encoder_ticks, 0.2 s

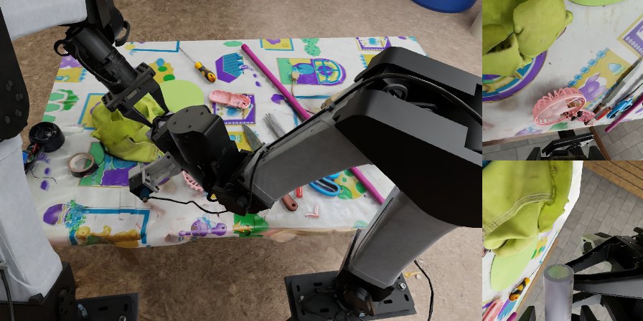R joints 52 95 33 43 22 -104, 308 73 113, 82 47 -33, 8 47 88, 35. L joints -9 115 93 -75 33 -36, 337 86 108, -19 -52 -83, 52 -77 36, 37. Camera -84 0 556, 56 -11 -82, -12 -99 6
2645,3134,2418,2532,2295,862,35,1950,3362,3107,1191,2423,1642,37

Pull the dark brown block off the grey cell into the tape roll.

2643,3135,2418,2532,2290,862,30,1950,3362,3107,1191,2423,1642,0
